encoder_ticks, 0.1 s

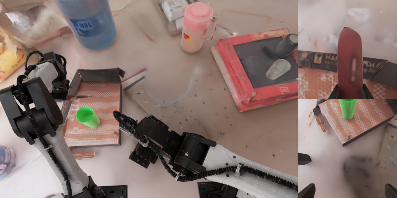R joints 58 75 48 -25 0 -1, 177 63 328, 31 52 -80, 86 -51 1, 94. L joints 19 137 101 -49 -23 -69, 417 446 177, -6 40 -91, 100 0 -7, 27. Camera 59 14 911, 41 3 -91, -4 -100 -5
2712,2899,2589,1758,2044,2040,94,2265,3609,3192,1495,1781,1261,27

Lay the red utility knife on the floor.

2712,2899,2589,1758,2044,2040,94,2307,3578,3161,1583,1819,1402,22
